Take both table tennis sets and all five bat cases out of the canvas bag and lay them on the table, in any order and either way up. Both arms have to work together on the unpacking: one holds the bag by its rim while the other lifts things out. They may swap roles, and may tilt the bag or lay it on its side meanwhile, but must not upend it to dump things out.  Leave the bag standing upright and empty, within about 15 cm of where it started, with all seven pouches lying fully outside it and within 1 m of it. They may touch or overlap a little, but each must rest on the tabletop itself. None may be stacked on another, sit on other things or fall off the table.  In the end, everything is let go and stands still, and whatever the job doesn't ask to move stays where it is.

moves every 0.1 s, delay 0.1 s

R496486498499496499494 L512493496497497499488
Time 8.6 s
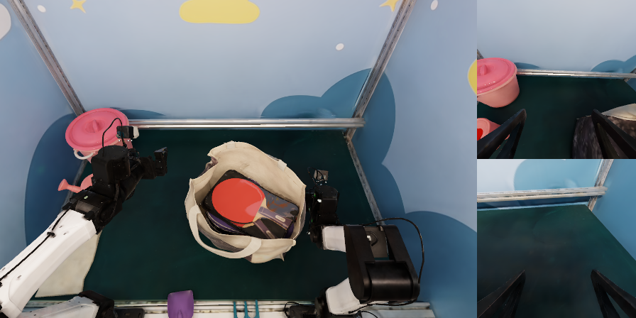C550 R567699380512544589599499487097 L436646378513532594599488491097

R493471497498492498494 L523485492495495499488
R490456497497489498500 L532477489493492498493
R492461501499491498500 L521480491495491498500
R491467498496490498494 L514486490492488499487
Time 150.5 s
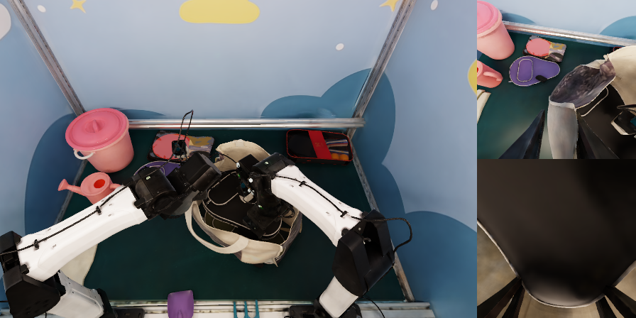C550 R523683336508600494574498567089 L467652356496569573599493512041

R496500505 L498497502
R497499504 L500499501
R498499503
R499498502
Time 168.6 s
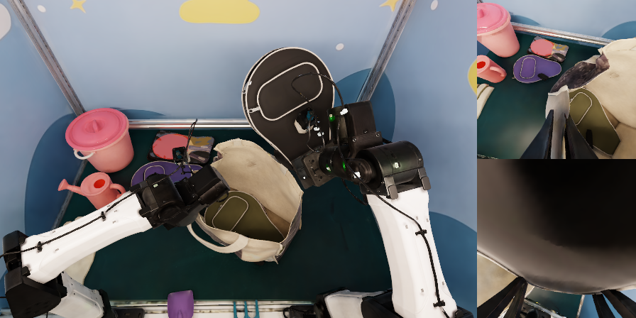C550 R546622354485573566587478544086 L469652352491567574598494518016

R516489537509495499490 L495481503499501496500
R518489538510495499490 L494481504500501495500
R526487544511497499490 L493481506501500493500
R519490537509497499490 L494481506502500493500
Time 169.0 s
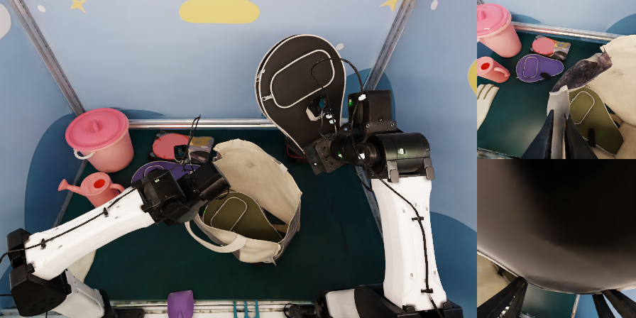C550 R552620363485569571586475544086 L467652352489569571599499516016

R519490537509497499490 L494480507503499492500
R521490538510496498490 L492480508503499492500
R527489542511498498490 L491480509503499492500
R529493546512498498490 L489480511504499493500
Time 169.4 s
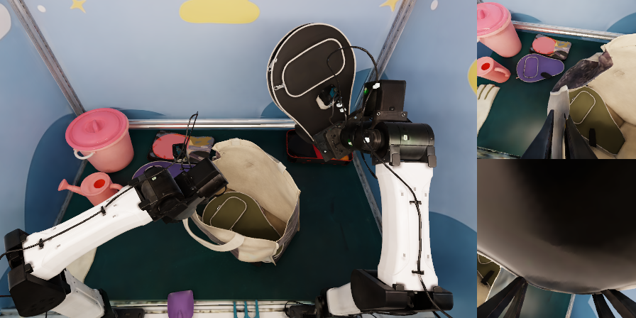C550 R559618371485565574586471543086 L466651352490570570599498516016

R529496547513497498490 L488480512504499493500
R523497539512497498490 L489480511505499494500
R522504538512498498490 L492487509505499494500
R521511539512498498490 L495494507506499494500
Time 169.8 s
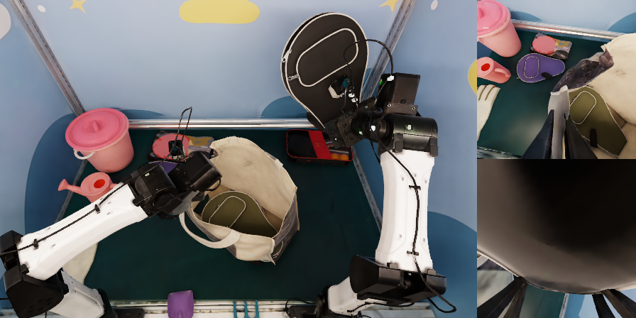C550 R566617381485558580585466541086 L464651353491571569599498515016

R521521539503497496490 L497500506506498494500
R521523537495496493490 L499506507505498494500
R515529532488495491490 L501506509504498495500
R512540523482495490490 L503505510504497497500
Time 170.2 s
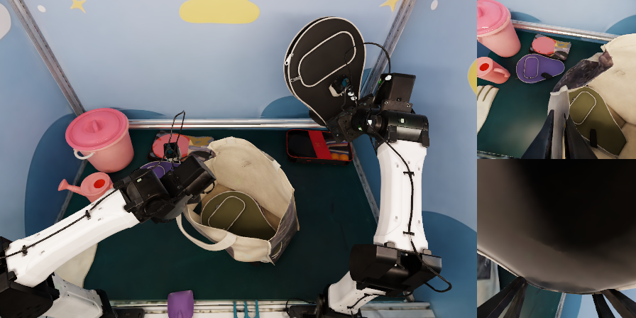C550 R570623393485560579582463544086 L462651352494569572599494515016

R506552509477496490490 L504505511503497498500
R503556503476497490490 L504505511502497498500
R500550499480497491490 L503505511502497498500
R498550498481498491490 L503506511502497498500
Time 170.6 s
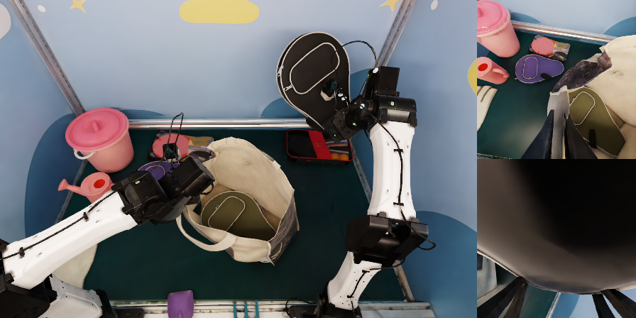C550 R570636395487576564576466555086 L463651352494569572599494514016

R499550498482498491490 L502506511502497498500
R498552499481498492490 L502506511502497498500
R498560499479498492490 L502506511502497498500
R498564498478499492490 L502506510502497498500
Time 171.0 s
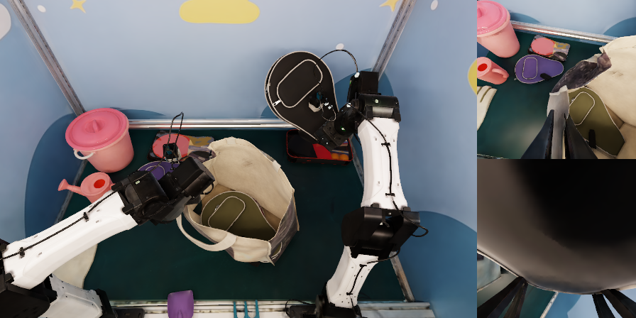C550 R567646395491584553572469562086 L463651352494569572599493514016

R498561496479499492490 L502506510502497498500
R497560496479498491490 L502506510501497498500
R498559496479498491490 L501506510501497498500
R498558495479498491490 L501506510501497498500
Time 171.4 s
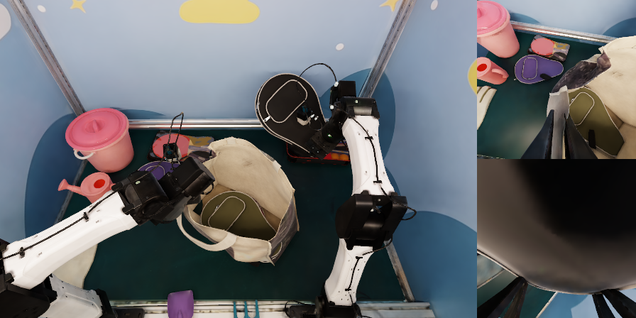C550 R564660394497593538568475569086 L463651352494569572599493514016

R498560494478498491490 L501506510501497498500
R498560492478498491490 L501506510501497498500
R498557492479498492490 L501506510501497498500
R498556492479498492490 L501506510501497498500
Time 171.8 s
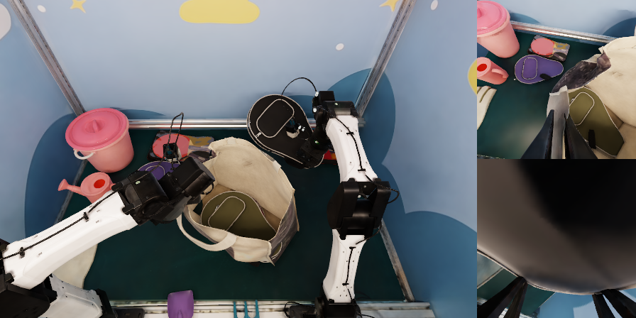C550 R561675394503598520564483575086 L463651352494569572599493514016

R498554491479499491490 L501506510501497498500
R498551492480499491490 L501506510501497498500
R498551491479499491490 L501506510501497498500
R498551489478499491490 L501506510501497498500
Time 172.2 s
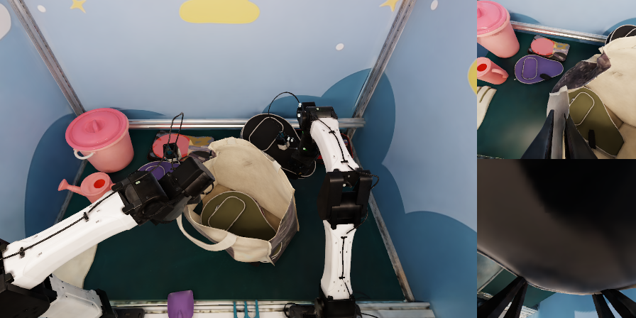C550 R558690395509599505560491579086 L463651352494569572599493514016

R500546488479499491490 L501506510501497498500
R502545485482500492490 L501506510501497498500
R504542484486501493490 L501506510501497498500
R507531485489501495490 L501506510501497498500
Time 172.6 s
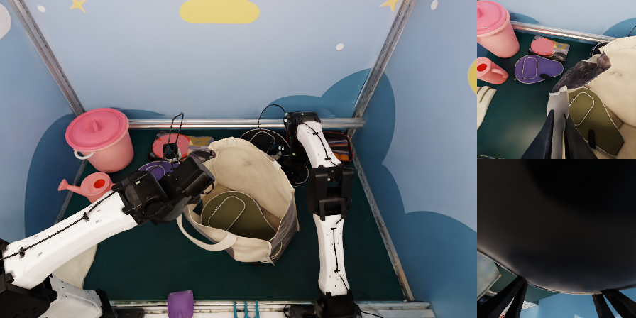C550 R555701394515599493558497581086 L463651352494569572599493514016

R507533488490501495490 L501506510501497498500
R507534490491501496490 L501506510501497498500
R507539489491501496490 L501506510501497498500
R506538487490501496490 L501506510501497498500
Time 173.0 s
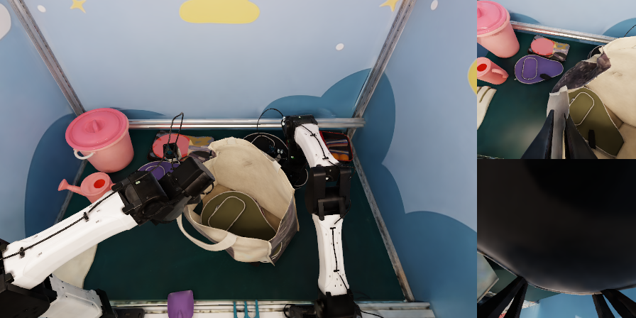C550 R556705394517598492559497581086 L463651352494569572599493514016

R505537488490501496490 L501506510501497498500
R504534489491500496490 L501506510501497498500
R503534488490500496490 L501506510501497498500
R503535486489500496490 L501506510501497498500
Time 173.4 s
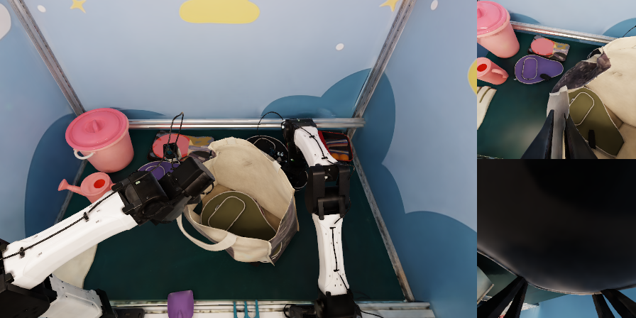C550 R557708395518598492560496580086 L463651352494569573599493514016

R502536485489500496490 L501506510501497498500
R501536485489499497490 L501506510501497498500
R501533485489499497490 L502506509501497498500
R500531485490499497490 L502506509501497498500
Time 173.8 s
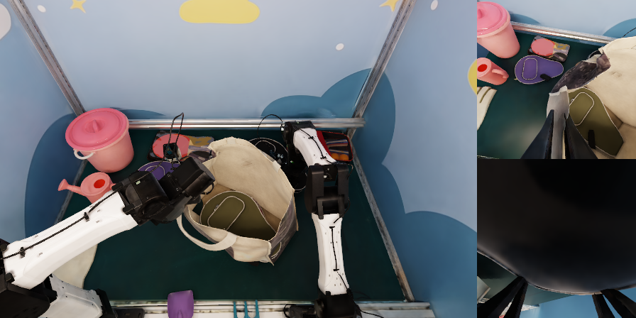C550 R557711395518598491560496580086 L463651353494568573599493514016

R500530484489499497490 L502506509501497498500
R500530484489499497490 L501506509501497498500
R500528484489499497490 L501506509501497498500
R500528484489499497490 L502506509501497498500
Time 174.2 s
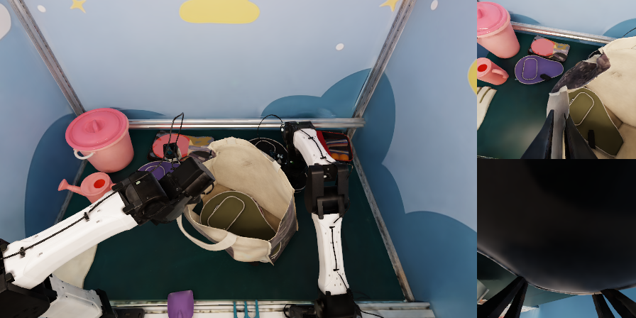C550 R557711395518598491560496580086 L463651353494568573599493514016

R500528484489499497490 L501506509501497498500
R500528484489499497490 L501506509501497498500
R500528484489499497490 L502506509501497498500
R500526484490499497490 L502506509501497498500
R499515487493499498490 L502506508500498497500
R500502491496500499490 L503506508500498497500
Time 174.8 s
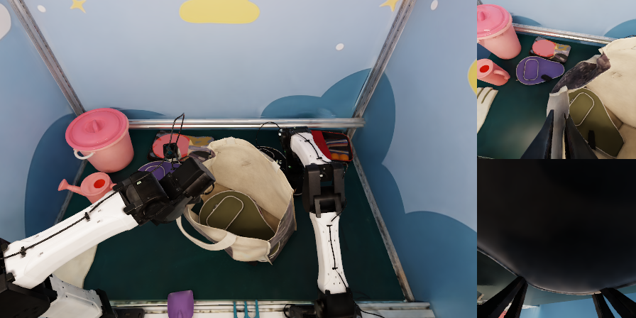C550 R558718393521597485560499580085 L462651353493568573599495515016

R499501491496500500490 L504506508500498497500
R500501491496500500490 L504506508500498497500
R499501491496500500514 L504504507500498497500
R499501491496500500513 L504503505500498497500
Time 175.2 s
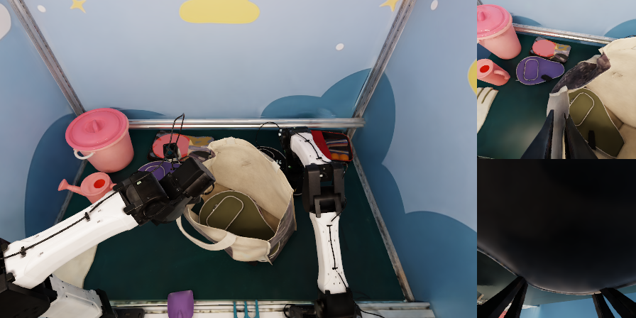C550 R558718393521597485560499580086 L462651353493568573599495515016

R506499486496500500511 L504502504500498496500
R511498479495500501500 L503501503500498496500
R512483478495500501500 L503501503500498497500
R512468477494500500500 L503501503500498496500
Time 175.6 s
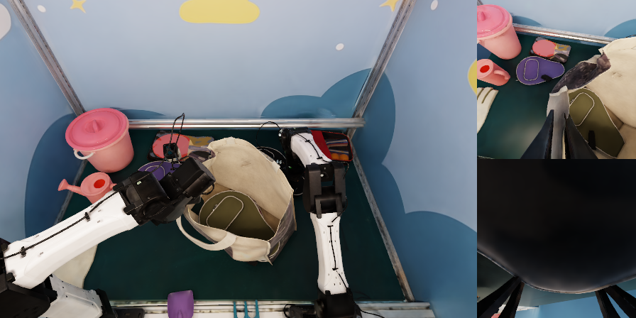C550 R559718392522597486559498580096 L462651353493568573599495515016

R513453482495500501500 L503501503500498496500
R511453490 L503501503500498496500
R508444491505502505500 L503501503500498496500
R505439488509503508500 L503501503500498496500
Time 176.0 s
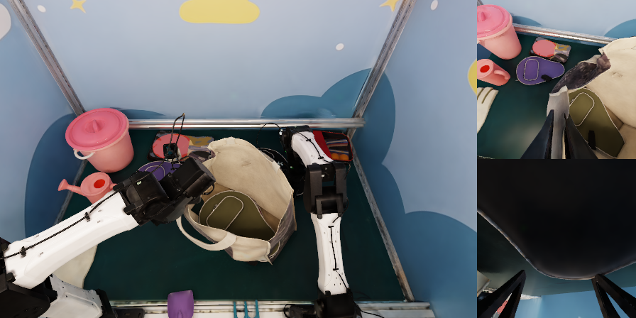C550 R559713388523595480559503581096 L462651353492568573599495515016

R505430486513504511500 L503501503500498496500
R506440490512504509500 L503501504500498496500
R506443491513504510500 L503501504500498496500
R504448489513505511500 L503501504500498496500
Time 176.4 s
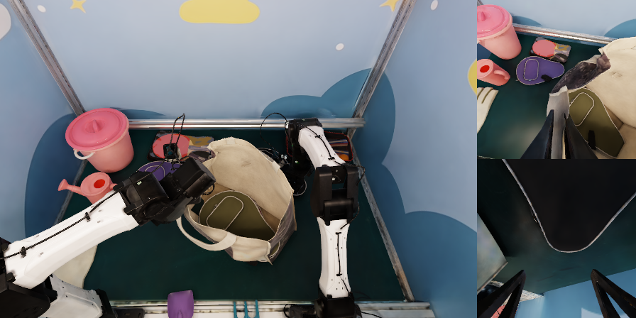C550 R558698386516598489560499580096 L462651353492568573599495515016

R502445486514505513500 L503501503500498496500
R503450491513504510500 L503500503500498496500
R503446493515505511500 L503501504500498496500
R502447491515505511500 L503501504500498496500
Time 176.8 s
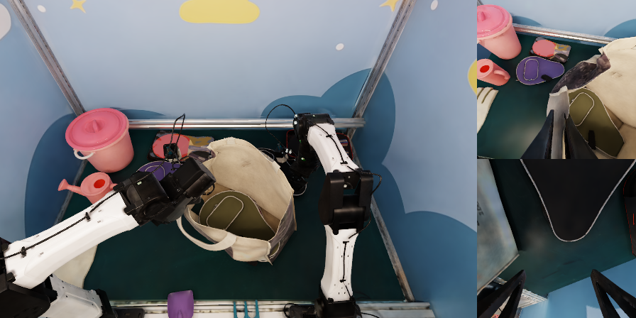C550 R557688382507600497562498578096 L462651353492567573599495515016

R501443487516506513500 L503501504500498496500
R503450490514505510500 L503501504500498496500
R502448490515505511500 L503500504500498496500
R501448488515506512500 L503500504500498496500
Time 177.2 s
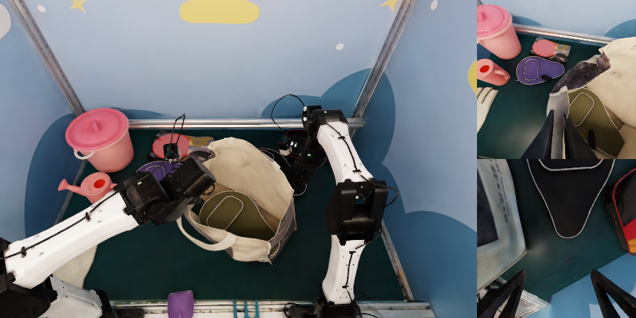C550 R556677380499600507564495576096 L462651353492567573599495515016

R501443485516506513500 L503501504500498496500
R502450487513506511500 L503501504500498496500
R501448486514506511500 L503501504500498496500
R500447485514506512500 L503501504500498496500
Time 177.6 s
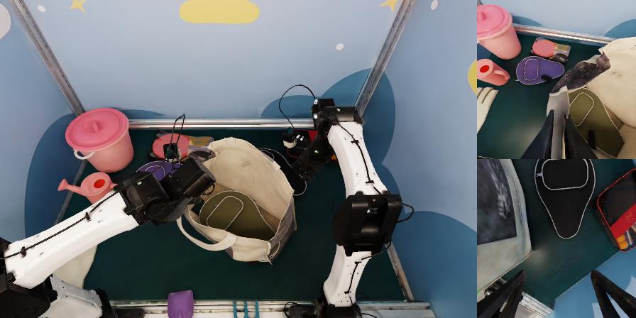C550 R555667377491598516568494573096 L462651353493567573599495515016

R500440485517506513500 L503500504500498496500
R501445487516505511500 L503501504500498496500
R499442486517505511500 L503501504500498496500
R497442484517505512500 L503500504500498496500
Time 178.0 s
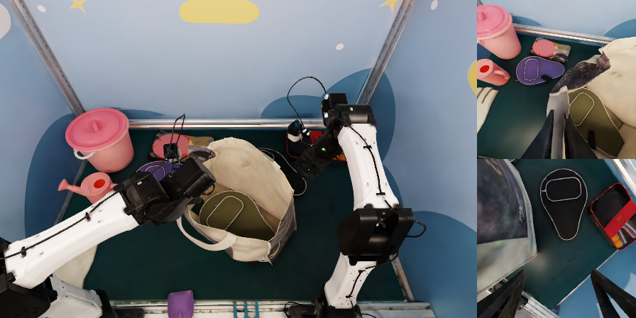C550 R554656373483595524571494571096 L462651353493567573599495515016

R496441483518506513500 L503501504500498496500
R492437479520507515500 L503501504500498496500
R488436475522507516500 L502501504500498496500
R488444478520506515500 L503501504500498496500
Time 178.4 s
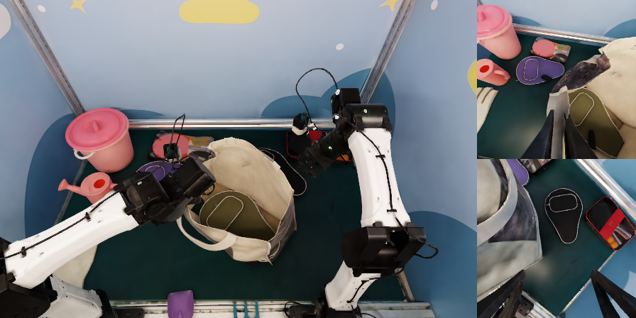C550 R551644369475590536574494566096 L462651353493567573599495515016

R483453477517506513500 L503500504500498496500
R477460477513505511500 L503501504500498496500
R480468481510504508500 L502501504500498496500
R476471478508503507500 L502500504500498496500
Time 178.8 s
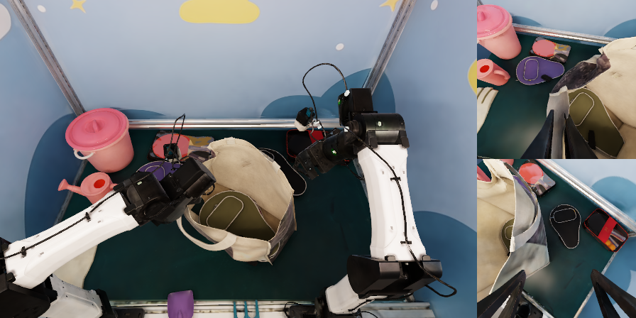C550 R544636362468584544577495564096 L462651353493567573599495515016

R476474475506504506500 L503500504500498496500
R477476474506505504500 L503501504500498496500
R477480471505506504500 L503501504500498496500
R478485471505507503500 L503501504500498496500
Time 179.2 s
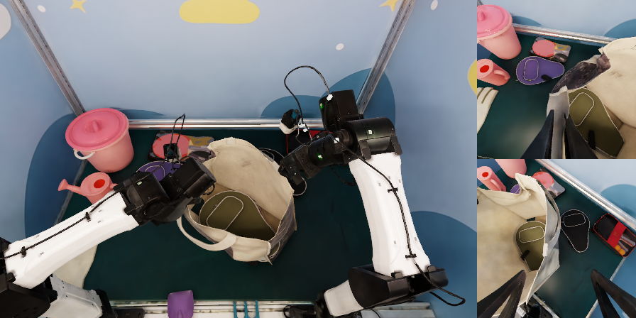C550 R533633355465583544576498565096 L462651353493567573599495515016

R476489470504507503500 L502500504500498496500
R475489473505508504500 L502500504500498496500
R476488476506509505500 L503500504500498496500
R476488478506509506500 L503501504500498496500
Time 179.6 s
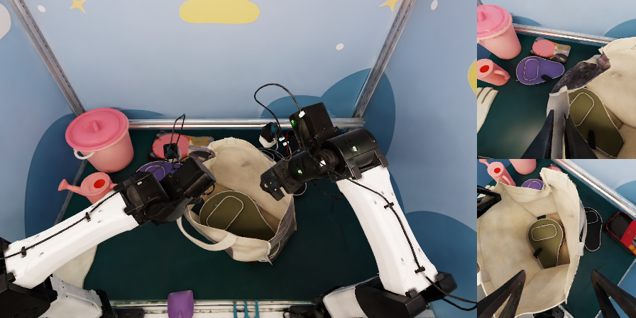C550 R521635344465585539575500566096 L462651353493567573599495515016

R488485488507509506500 L503501504500498496500
R490491491505509504500 L502500504500498496500
R488498490503507502500 L502500504500498496500
R491513493498502498500 L502501504500498496500
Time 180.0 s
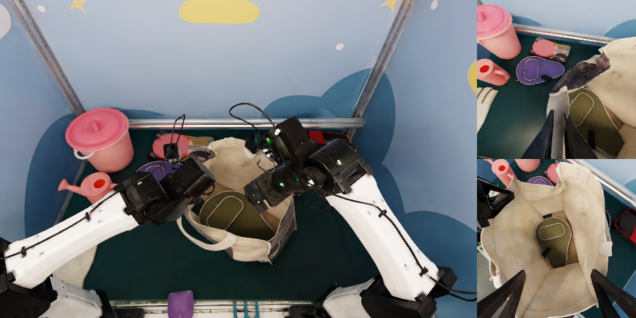C550 R513637338467586538576500565096 L462651353493567573599495515016

R498524499493499494500 L503501504500498496500
R506533507490498490500 L503501504500498496500
R508537507488496489500 L503501504500498496500
R509523504492496493500 L502500504500498496500
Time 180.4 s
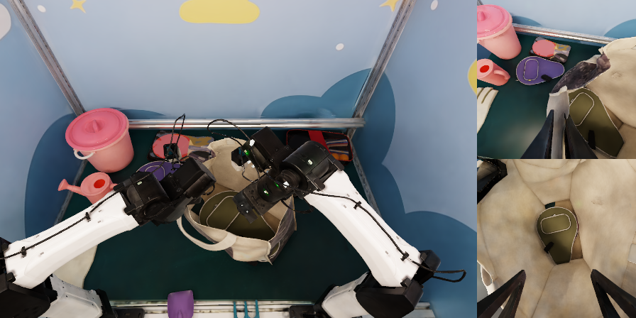C550 R511649337478594526574499567096 L462651353493567573599495515016

R510521502492495494500 L502500504500498496500
R510523502492494494500 L503501504500498496500
R510521501493494495500 L503500504500498496500
R512527503492496495500 L502500504500498496500
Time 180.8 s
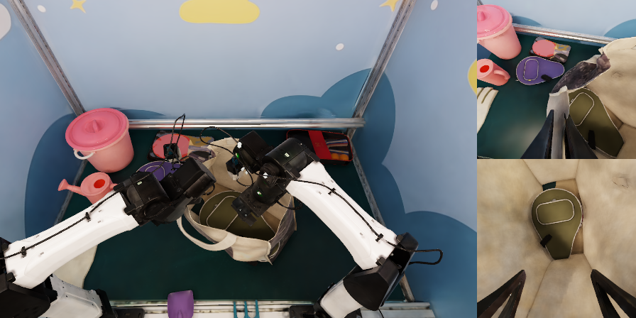C550 R512659338487598513570499572096 L462651353493567573599495515016

R513528504493498495500 L502501504500498496500
R513529505493500495500 L502500504500498496500
R509519506497500498500 L502500504500498496500
R508514507498501499500 L502501504500498496500
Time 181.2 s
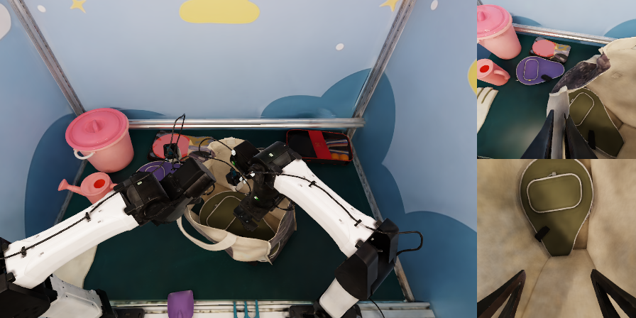C550 R514671337497600502568501573096 L462651353493567573599495515016

R508510508500501500500 L502501504500498496500
R509511508499501499500 L502500504500498496500
R509512507 L502501504500498496500
R509509507500501500500 L502501504500498496500
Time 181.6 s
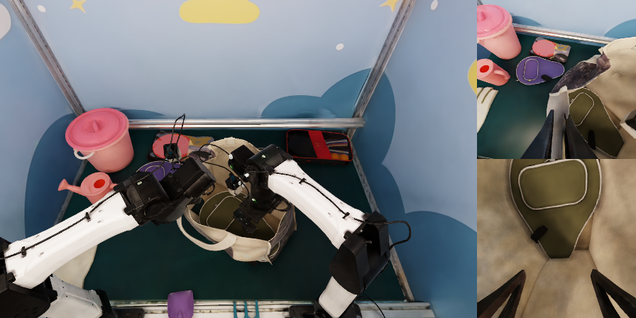C550 R515676338500600498568501573096 L462651353493567573599495515016

R509505507501501501500 L502500504500498496500
R507503507501501501500 L502501504500498496500
R508503507 L502500504500498496500
R508504506501502500500 L503501504500498497500
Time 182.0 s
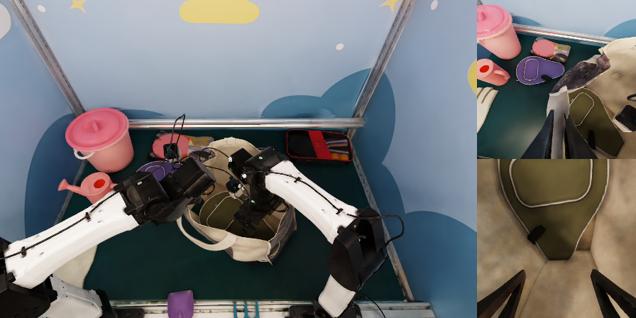C550 R515680338502600495568502574096 L463651353493567573599495515016

R509503506 L502501504500498496500
R508500507 L502501504500498496500
R508498507 L502500504500498496500
R507495507503502502500 L502500504500498496500
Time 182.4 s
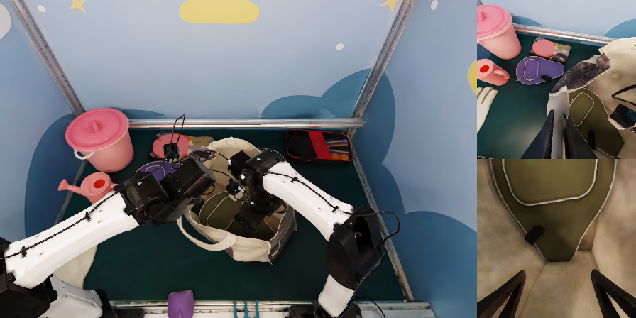C550 R516682338503600494568502574096 L463651353493567573599495515016

R508495506502502501500 L502500504500498496500
R508495506 L502500504500498496500
R508495506502502501500 L502501504500498496500
R508493506503502502500 L502500504500498496500
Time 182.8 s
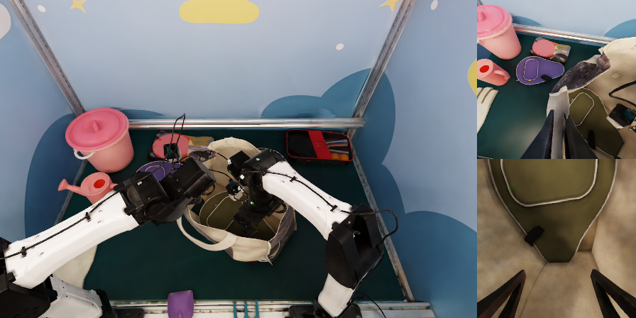C550 R516683338504600493568502574096 L463651353493567573599495515016

R508492506503501502500 L502500504500498496500
R508492506503501502500 L502500504500498496500
R508492505503502502500 L502501504500498496500
R508492505503502502500 L502501504500498496500
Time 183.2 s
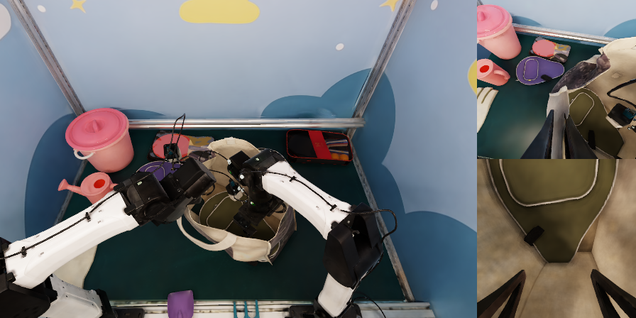C550 R516683338504600493568502574096 L463651353493567573599495515016

R508492505503502502500 L502500504500498496500
R508492505503502502500 L502501504500498496500
R508492505503502502500 L502500504500498496500
R508492505503502502500 L502500504500498496500
R506492504503501502500 L502501504500498496500
R504492502503500502500 L502501504500498496500
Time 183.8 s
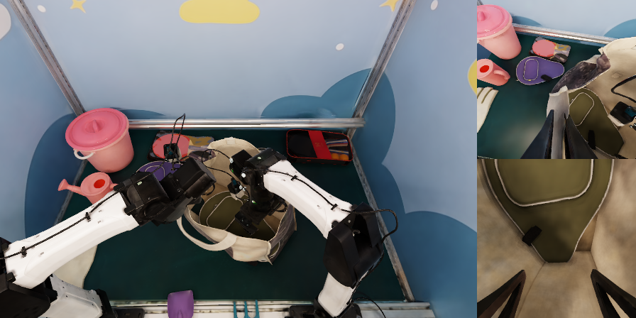C550 R517682340504600494569502572096 L463651353493567573599495515016

R501493501503500502500 L502501504500498496500
R501494501 L502501504500498496500
R501495501 L502501504500498496500
R501495501 L502500504500498496500
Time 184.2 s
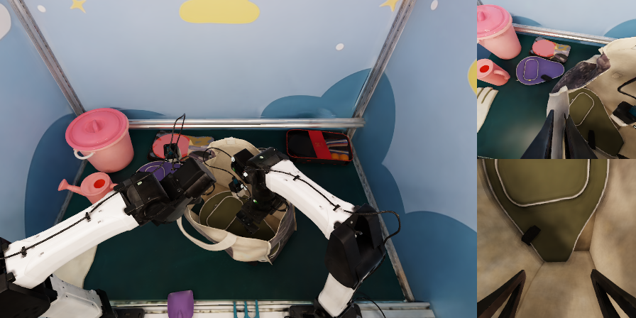C550 R517682340503600494569502573096 L463651353493567573599495515016

R501495500 L502500504500498496500
R501495500 L502501504500498496500
R501496500 L502500504500498496500
R501497500 L502500504500498496500
R501498501 L502500504500498496500
R500498501 L502500504500498496500
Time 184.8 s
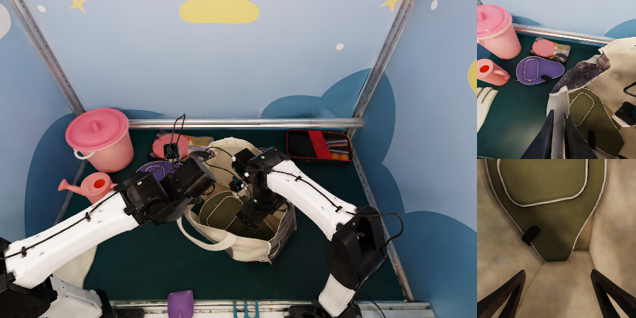C550 R518681340502600495569502572097 L463651353493567573599495515016

L502501504500498496500
L502501504500498496500
R505511494498496496500 L502500504500498496500
R511523487494492492500 L502500504500498496500
R513529483493491491500 L502501504500498496500
R513533483492489490500 L502500504500498496500
R512535483492488489500 L502501504500498496500
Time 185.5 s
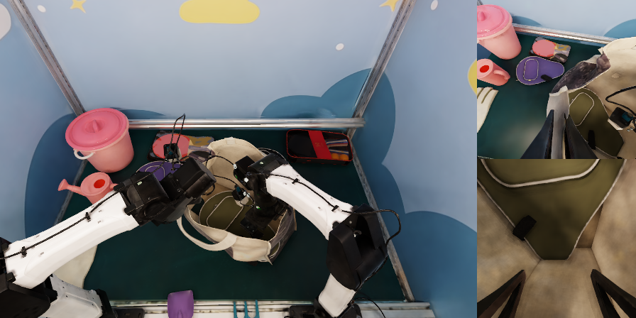C550 R523688335511599489565501576097 L463651353493567573599495515016

R510534484492488489500 L502501504500498496500
R508536487492490490500 L502500504500498496500
R506537491493492492500 L502500504500498496500
R503537495495494493500 L502500504500498496500
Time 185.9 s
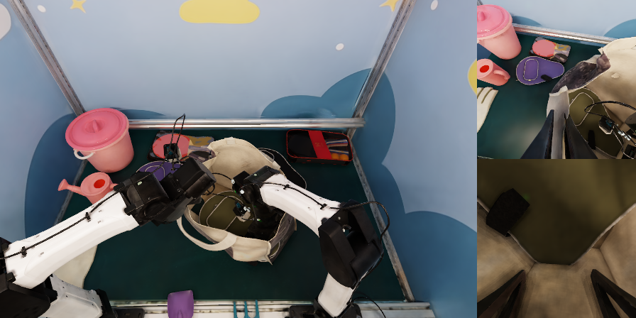C550 R526698331521596484558501581097 L463651353493567573599495515016

R501536497496496494500 L502500504500498496500
R500526497496497496500 L501500504500497496500
R500517496497497497500 L499500505500496496500
R495511503498500498500 L496499506500496497500
